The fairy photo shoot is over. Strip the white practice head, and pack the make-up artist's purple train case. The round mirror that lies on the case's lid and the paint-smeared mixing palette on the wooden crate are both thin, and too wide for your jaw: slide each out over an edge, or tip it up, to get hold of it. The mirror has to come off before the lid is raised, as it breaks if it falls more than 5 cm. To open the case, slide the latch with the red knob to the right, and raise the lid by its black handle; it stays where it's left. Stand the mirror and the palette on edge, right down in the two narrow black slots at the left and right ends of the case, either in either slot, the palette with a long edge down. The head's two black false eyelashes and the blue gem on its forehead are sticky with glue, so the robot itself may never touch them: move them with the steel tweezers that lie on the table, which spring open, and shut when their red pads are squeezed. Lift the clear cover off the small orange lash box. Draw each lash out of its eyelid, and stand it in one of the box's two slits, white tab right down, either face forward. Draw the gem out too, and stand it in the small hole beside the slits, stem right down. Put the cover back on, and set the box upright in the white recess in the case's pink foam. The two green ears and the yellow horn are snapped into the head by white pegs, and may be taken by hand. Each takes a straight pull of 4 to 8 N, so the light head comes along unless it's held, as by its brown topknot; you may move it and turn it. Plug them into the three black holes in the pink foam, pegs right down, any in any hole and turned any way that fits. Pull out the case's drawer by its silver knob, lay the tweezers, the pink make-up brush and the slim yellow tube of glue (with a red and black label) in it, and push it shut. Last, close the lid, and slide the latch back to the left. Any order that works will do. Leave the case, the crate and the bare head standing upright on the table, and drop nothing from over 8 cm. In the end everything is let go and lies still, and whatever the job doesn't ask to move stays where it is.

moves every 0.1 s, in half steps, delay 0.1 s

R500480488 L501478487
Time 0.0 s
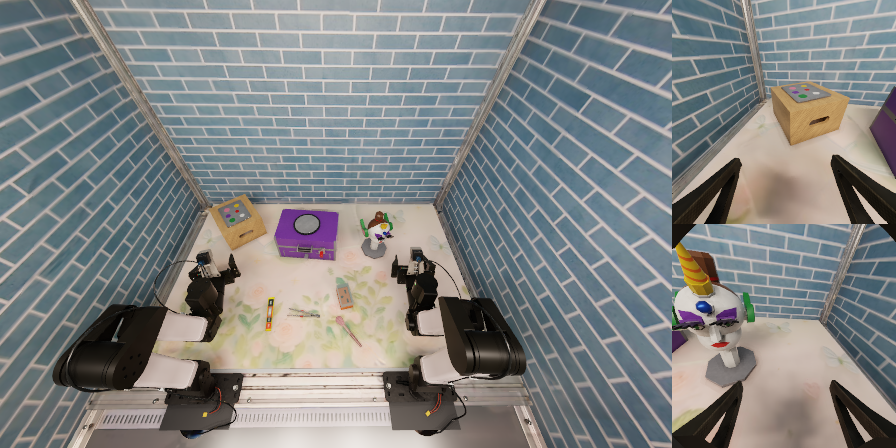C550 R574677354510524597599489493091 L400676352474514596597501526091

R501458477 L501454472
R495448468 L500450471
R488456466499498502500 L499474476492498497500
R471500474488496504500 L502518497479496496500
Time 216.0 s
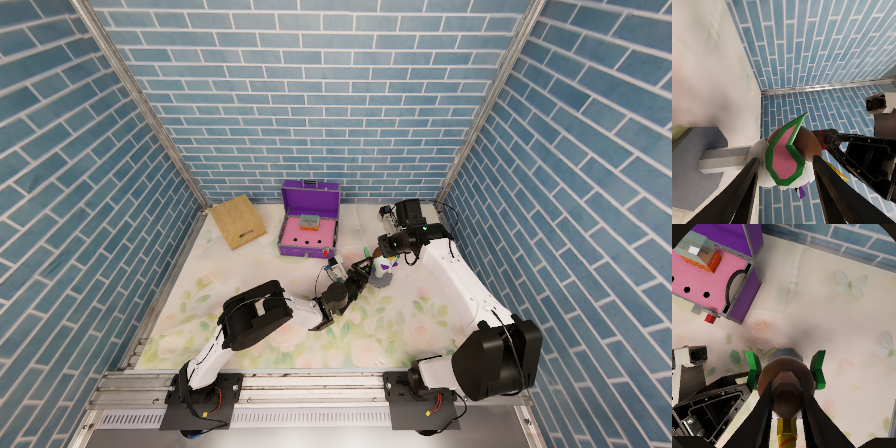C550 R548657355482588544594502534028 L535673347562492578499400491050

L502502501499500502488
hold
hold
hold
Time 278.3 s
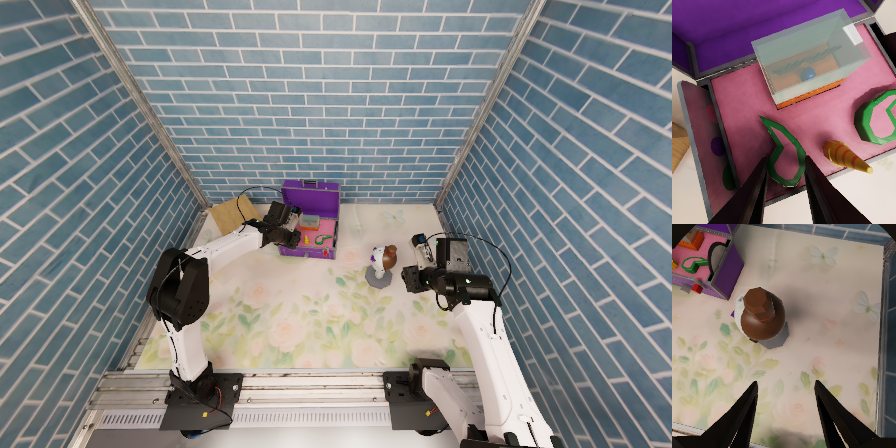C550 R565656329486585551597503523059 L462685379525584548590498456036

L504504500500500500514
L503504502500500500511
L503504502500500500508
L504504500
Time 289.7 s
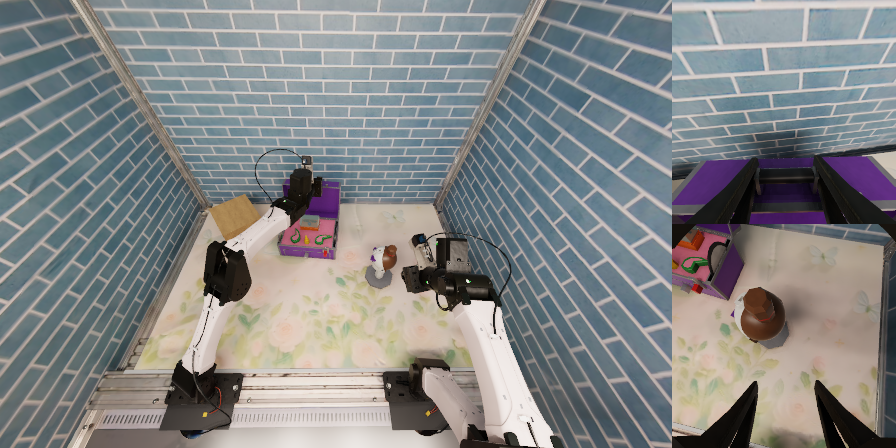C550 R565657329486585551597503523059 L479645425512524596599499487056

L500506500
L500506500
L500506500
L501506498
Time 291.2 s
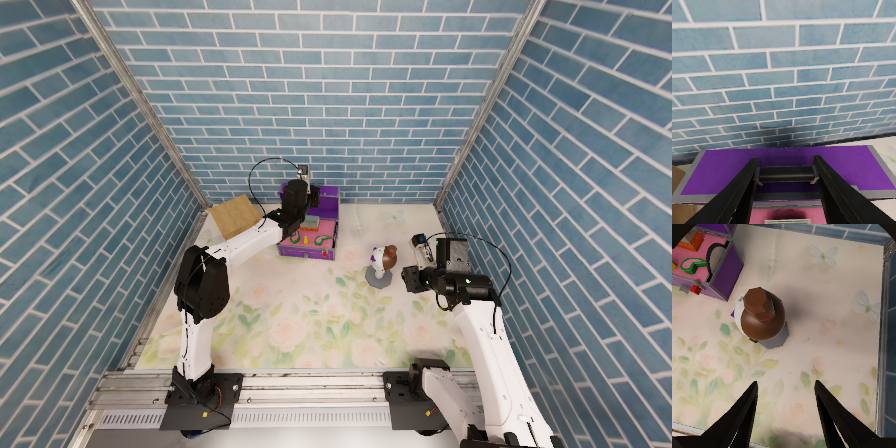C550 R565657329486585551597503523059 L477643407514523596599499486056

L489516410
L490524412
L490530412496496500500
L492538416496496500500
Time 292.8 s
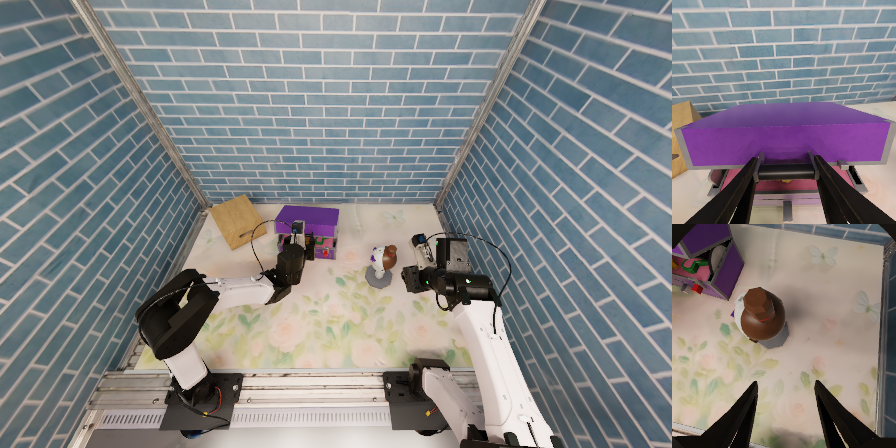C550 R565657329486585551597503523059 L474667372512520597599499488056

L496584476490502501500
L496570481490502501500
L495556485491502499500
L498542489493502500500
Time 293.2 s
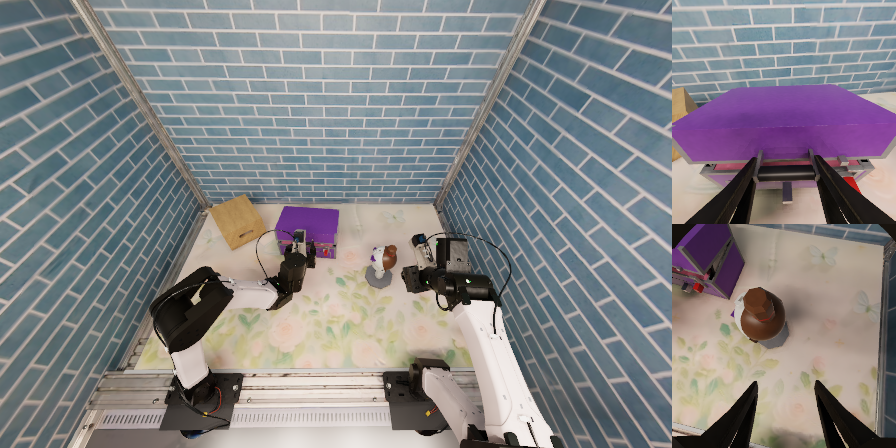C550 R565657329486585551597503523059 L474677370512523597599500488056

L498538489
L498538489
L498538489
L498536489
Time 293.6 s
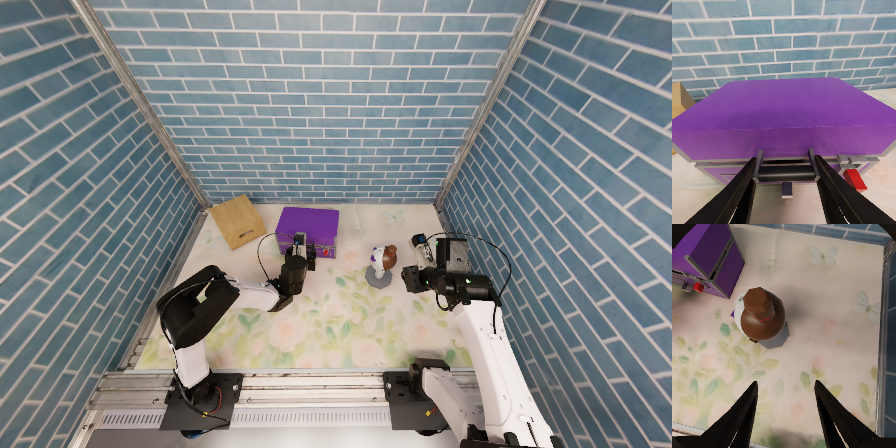C550 R565657329486585551597503523059 L474680369512523597599499488056

L498534489
L497528491
L497524491
L497524491
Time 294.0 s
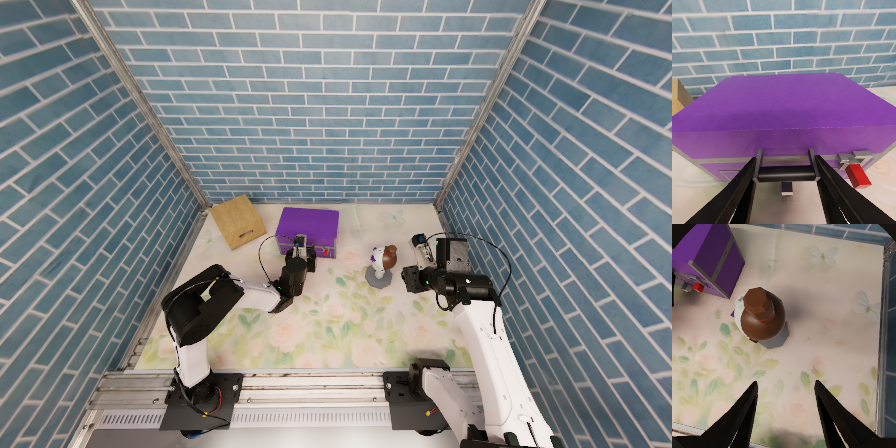C550 R565657329486585551597503523059 L474682369512523597599499488056

L497522491
L497522491
L497524491
L497524491
L497522491494500501516
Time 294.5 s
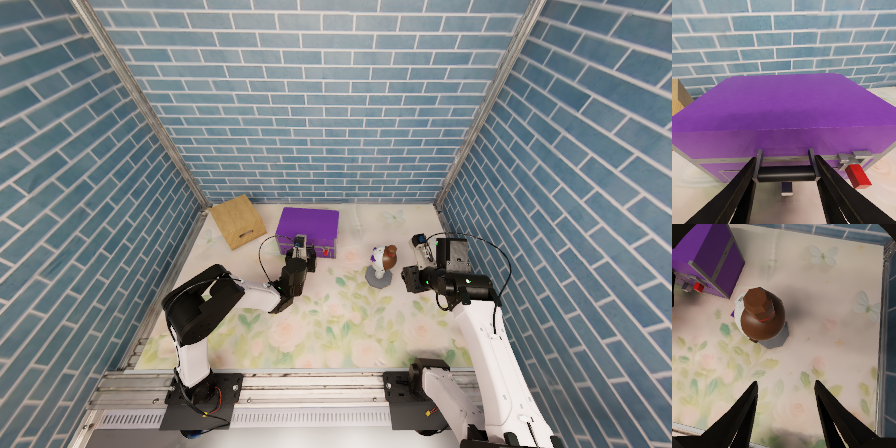C550 R565657329486585551597503523059 L474682369512523597599499488056

L497524491494500501516
L497518491496500500511
L500486496503500495500
L503468502508500491500
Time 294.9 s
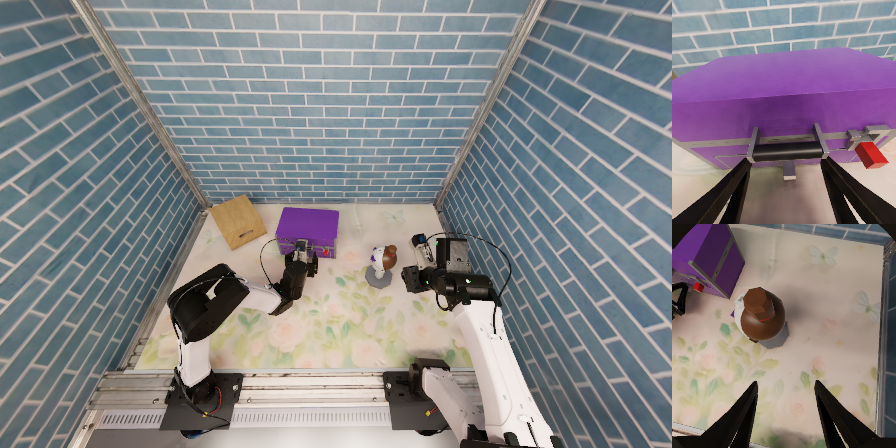C550 R565657329486585551597503523059 L473690367512530595599502487071

L505466503510500492500
L505466503510500492500
L503468502509500494500
L502474501506500494500
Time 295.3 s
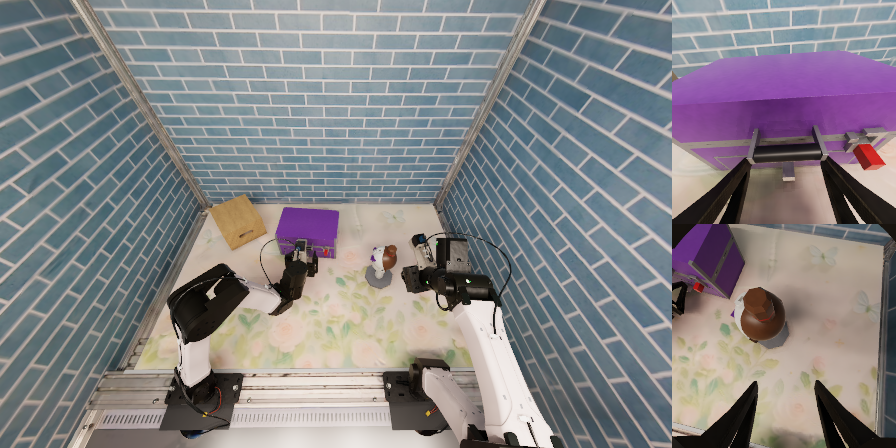C550 R565657329486585551597503523059 L474688368513528595599501487071

L500482500
L500494500
hold
L498506499
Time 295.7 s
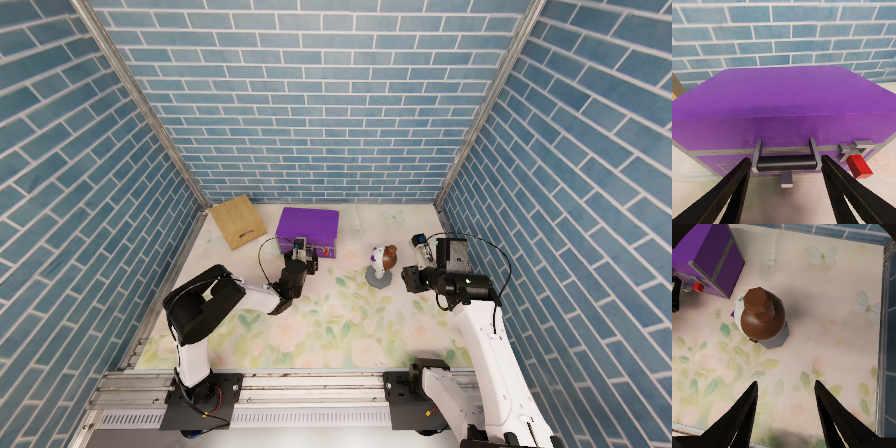C550 R565657329486585551597503523059 L474685368513525596599499487071

L498506499
L500504500
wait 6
L498492477
L497482453
L503484447497502501500
L513488454498504499500
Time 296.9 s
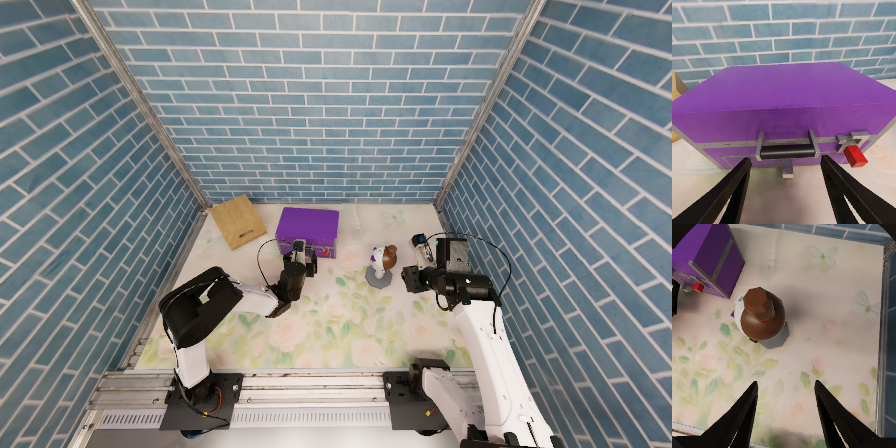C550 R565657329486585551597503523059 L474684364514526595599500486071

L535498475494512501500
L551510483490520505500
L574510488486528507460
L593506493485534505460
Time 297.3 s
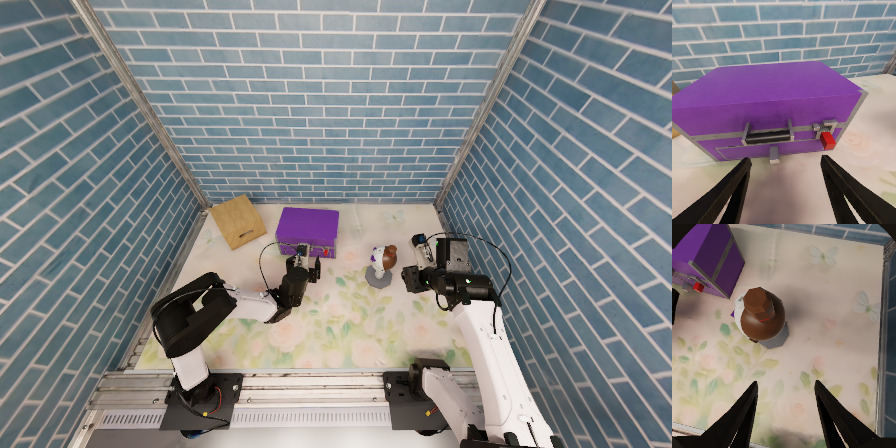C550 R565657329486585551597503523059 L479683360520529594598500480062

L593510493485534505460
L565522492487528506468
L550538499487522508476
L542544506487518508500
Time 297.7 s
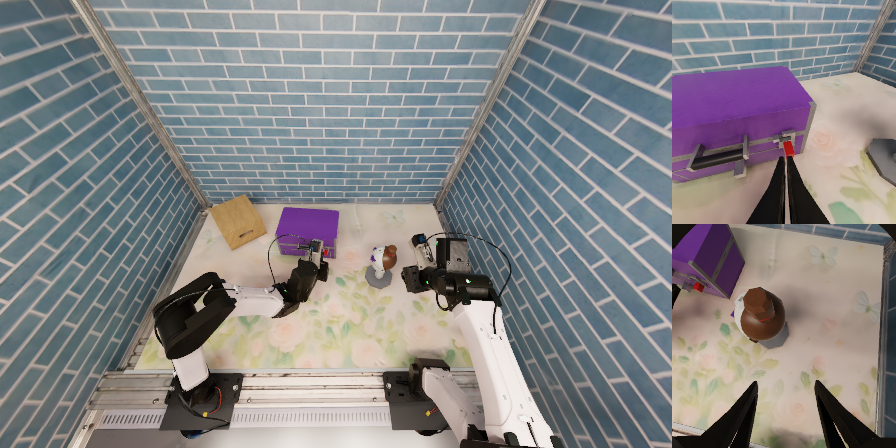C550 R565657329486585551597503523059 L491682359534533588594497465000

L543538514490516508500
L534528510494514506500
L526524512496510507500
L517524514497506505500
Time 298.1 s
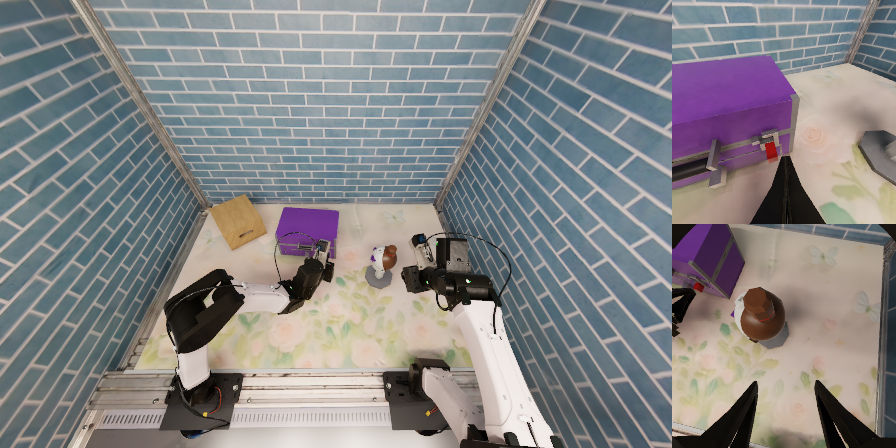C550 R565657329486585551597503523059 L496685361538536585592497460000

L517522518497504505500
L513522520500504504500
L509522523
L506522523
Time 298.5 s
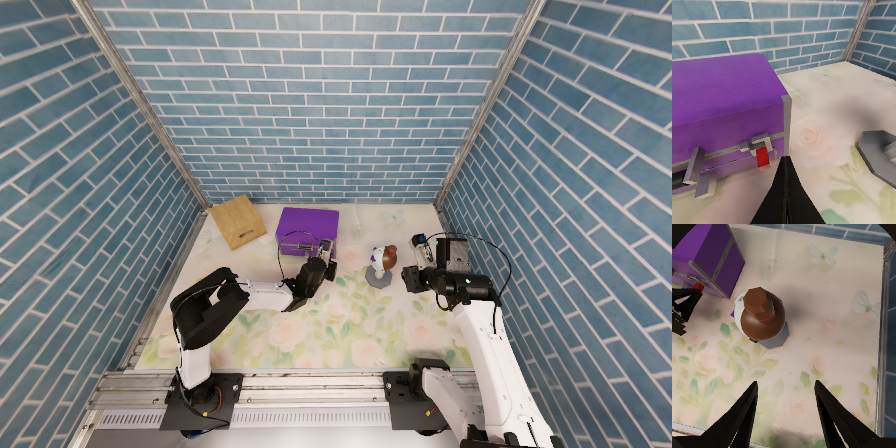C550 R565657329486585551597503523059 L498686362539537584591497459000

L507516519
L506510513
L505508510
L503508509
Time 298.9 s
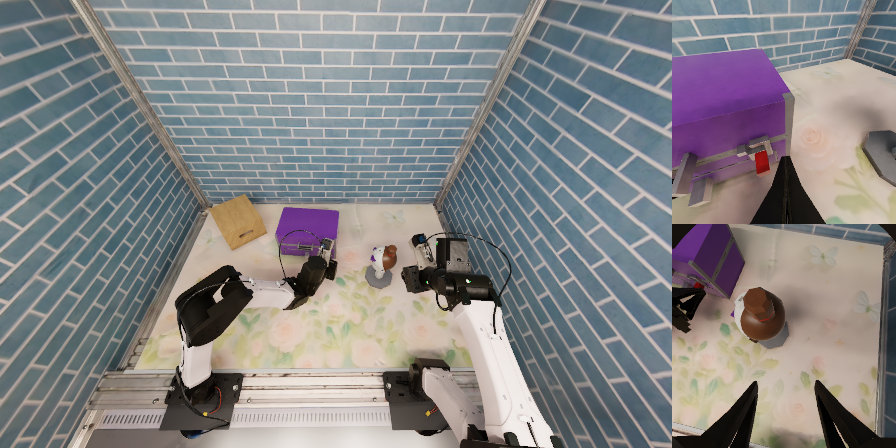C550 R565657329486585551597503523059 L498687364539538584591498459000

L503508509
L503508509
L502508508
L501504506
L503498502
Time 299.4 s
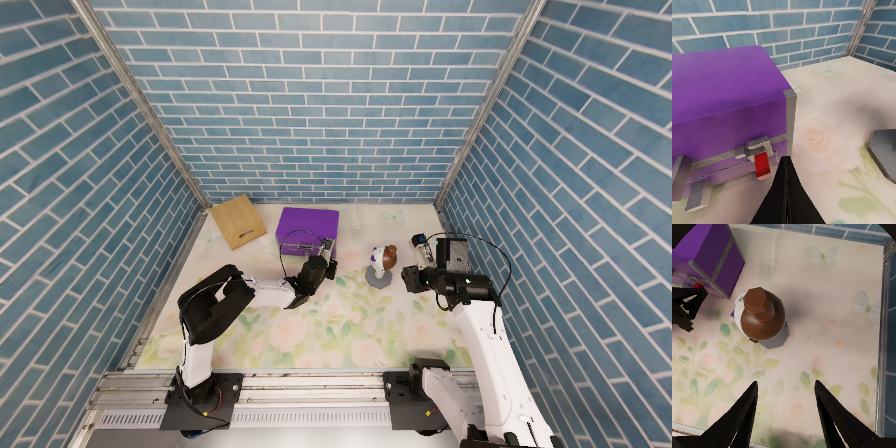C550 R565657329486585551597503523059 L498689365539538584591499459000

L503494502
L503494502
hold
hold
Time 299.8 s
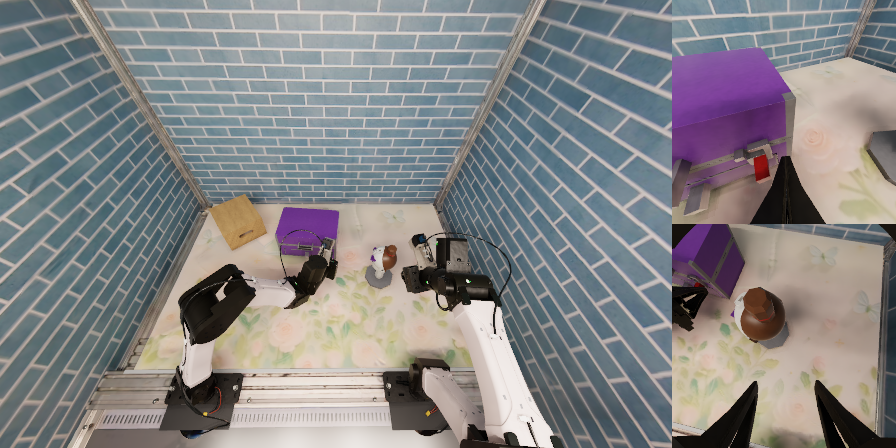C550 R565657329486585551597503523059 L499688365539537584591499458000

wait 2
L496504502
L492506505
L485506505
L479506503
L480506501
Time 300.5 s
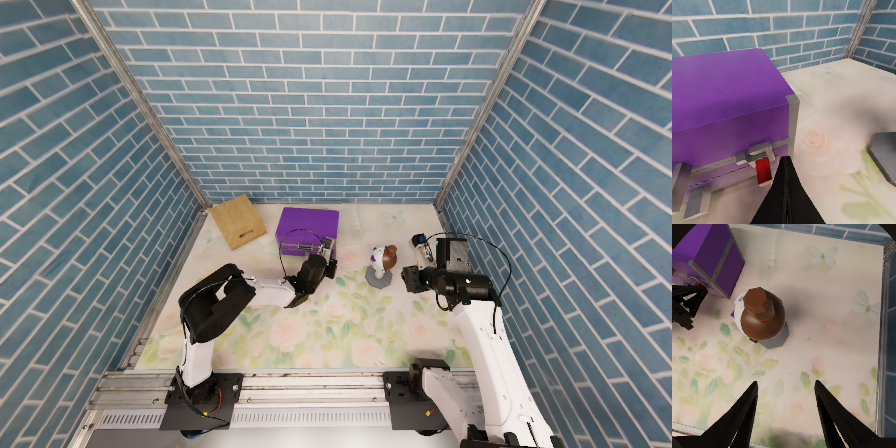C550 R565657329486585551597503523059 L498688366539537584591498458000

L478508498
L474508495
L472506496
L469502497
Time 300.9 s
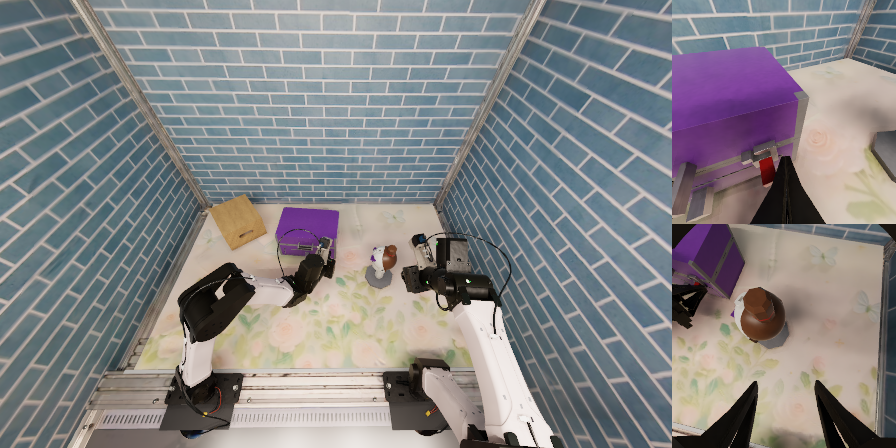C550 R565657329486585551597503523059 L497689366541537584590498457000

L475496498
L479492499
L484488499
L485488497
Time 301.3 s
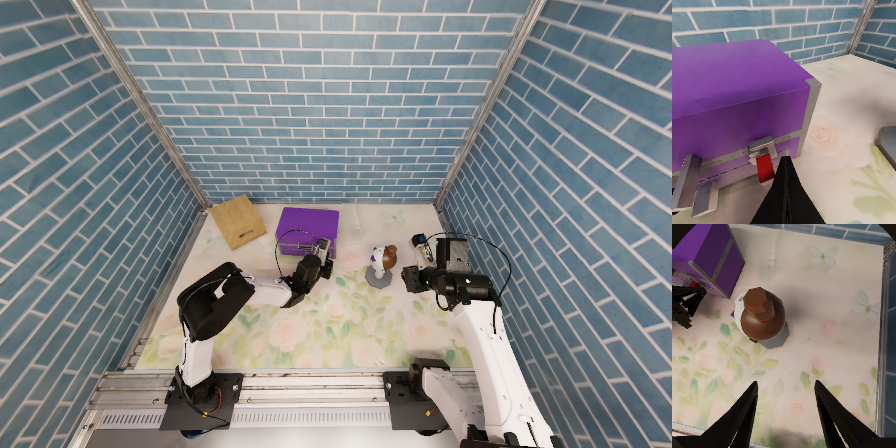C550 R565657329486585551597503523059 L495691366541538583590498457000

L485488497
L485488497
L487486499
L490486501
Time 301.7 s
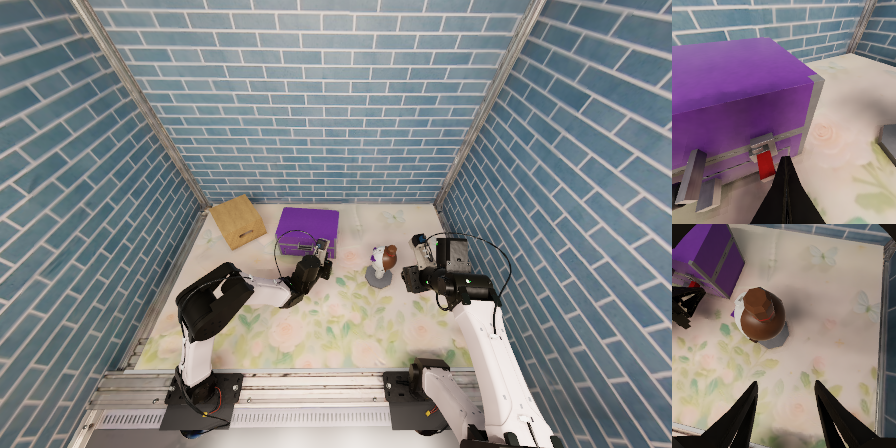C550 R565657329486585551597503523059 L494690366540538583590498457000

L494490501
L497496501
hold
hold
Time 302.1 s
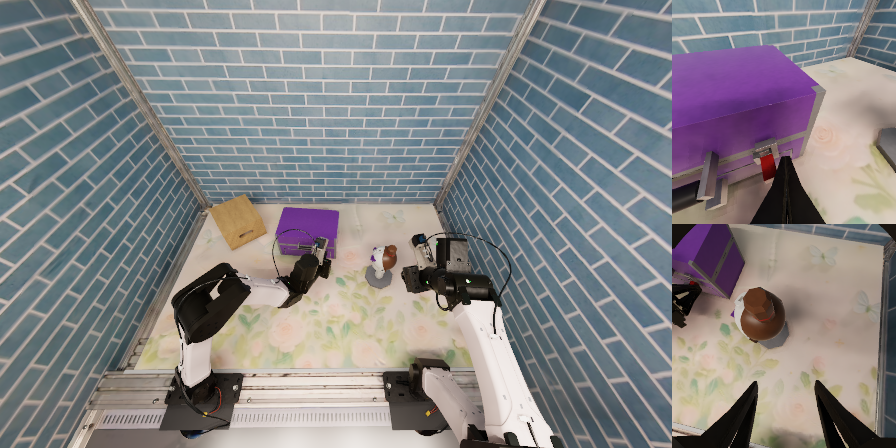C550 R565657329486585551597503523059 L493689366540537584590498457000

hold
L505494474499500502500
L509486449
L508466424
L510452411
L504438405497500498540
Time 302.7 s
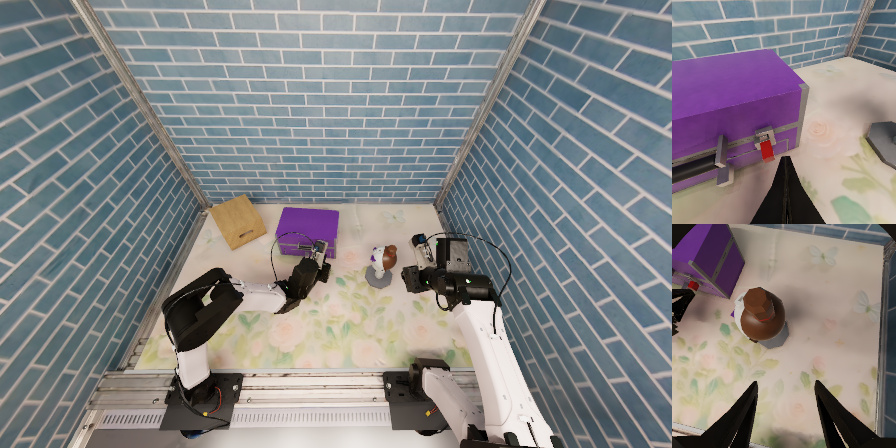C550 R565657329486585551597503523059 L493685359540537584590500457000

L495436404494498498540
L493466434493498500540
L495498463491496503521
L495530485488496507514
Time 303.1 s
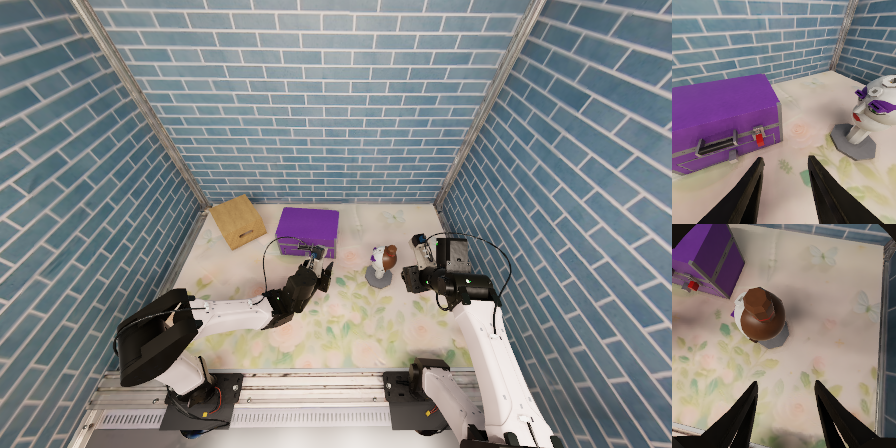C550 R565657329486585551597503523059 L494670346542533585590497456055

L497540491490498508500
L503532492492500505500
L505528492493502503500
L506524494493500503500
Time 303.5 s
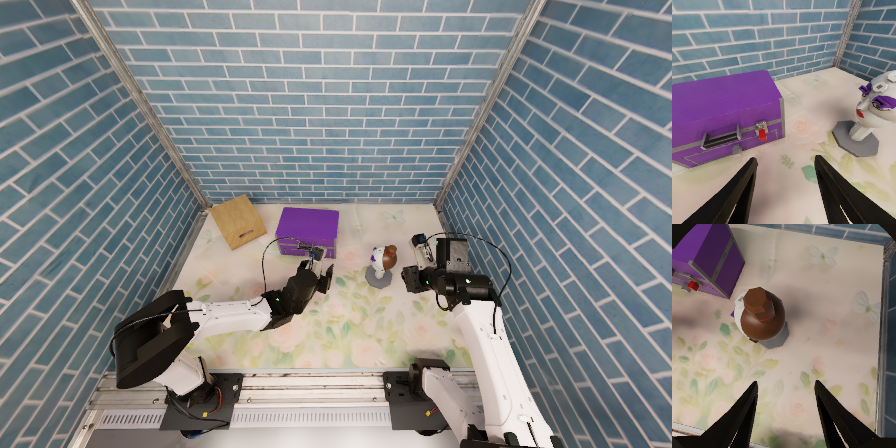C550 R565657329486585551597503523059 L493672346540536585591498458059

L505520496493500503500
L504512498
L506502499
L507494500
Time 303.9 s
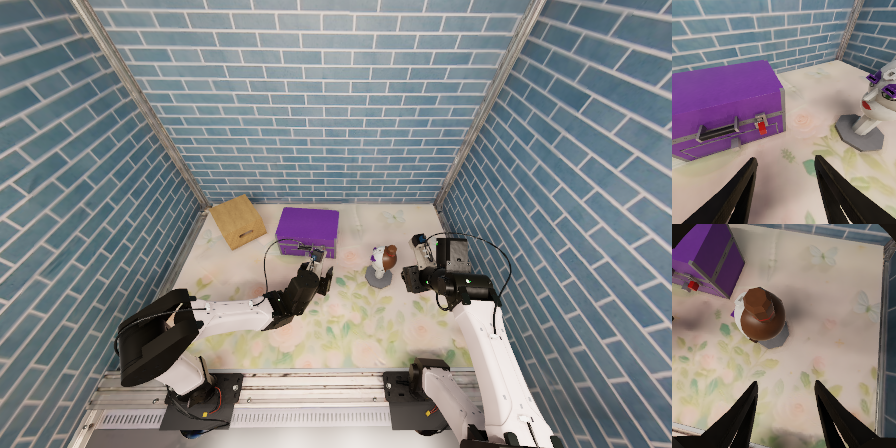C550 R565657329486585551597503523059 L492676345538539584591499459059

L507492500
L506492502
L503492502
L503492502
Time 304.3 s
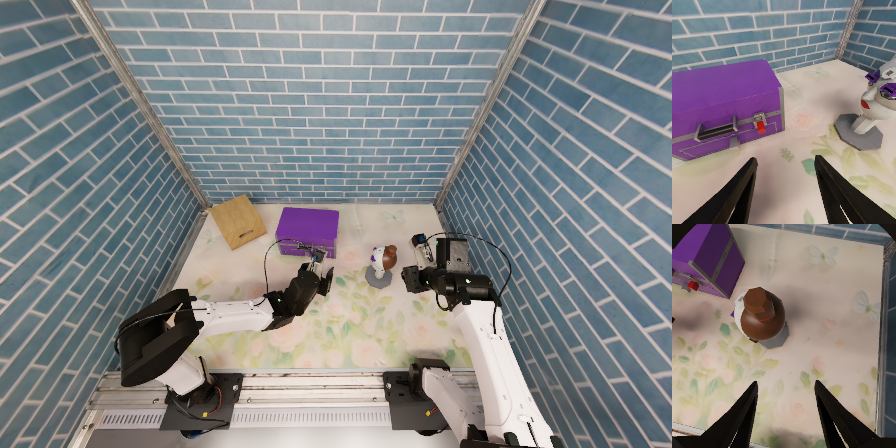C550 R565657329486585551597503523059 L493676345539539583591499458059

L502496501
L502496501
hold
hold
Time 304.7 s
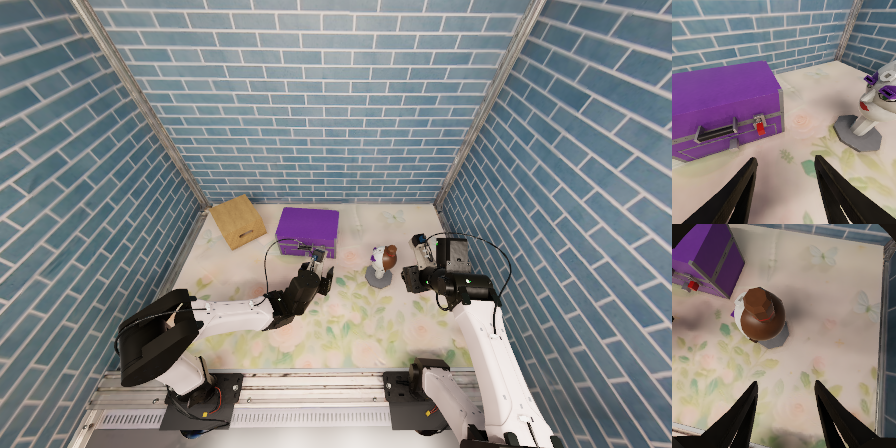C550 R565657329486585551597503523059 L493675345539539583591499458059

hold
hold
hold
hold
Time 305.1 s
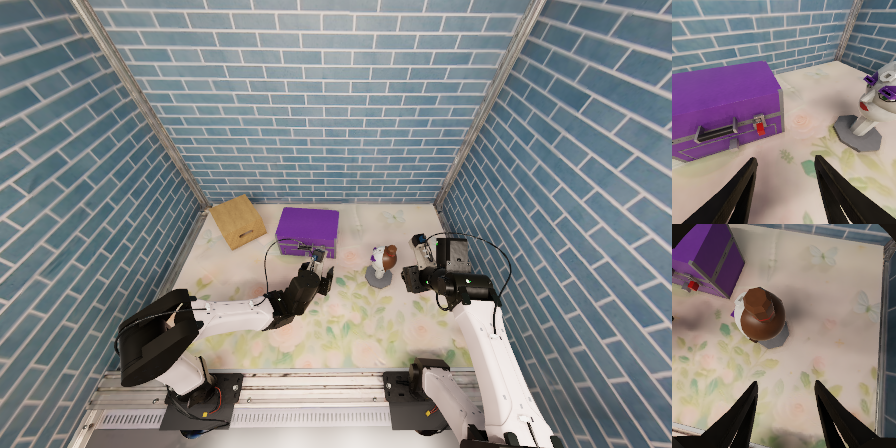C550 R565657329486585551597503523059 L493675345539539583591499458059

hold
hold
hold
hold
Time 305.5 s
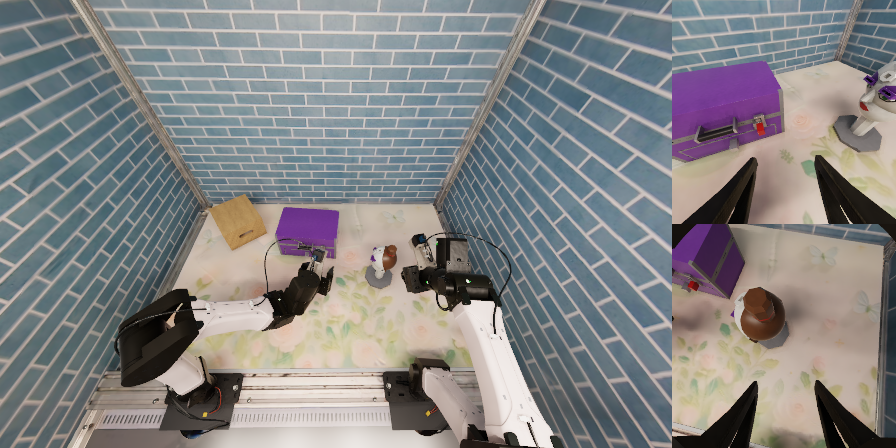C550 R565657329486585551597503523059 L493675345539539583591499458059

hold
hold
hold
hold
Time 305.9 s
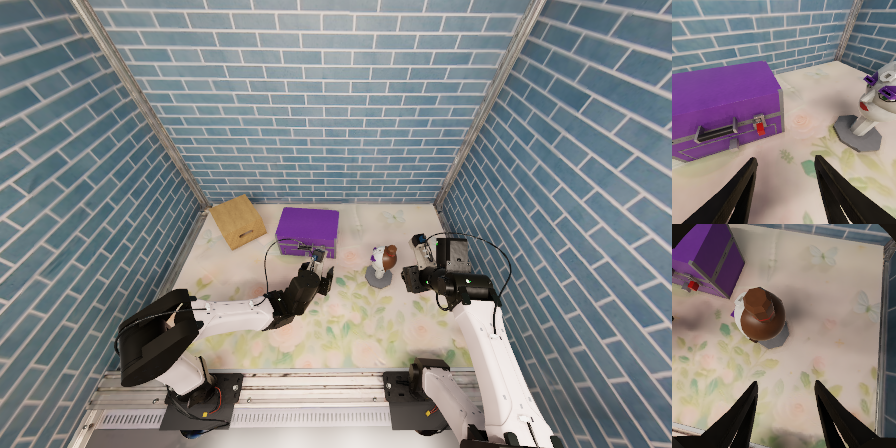C550 R565657329486585551597503523059 L493675345539539583591499458059

done
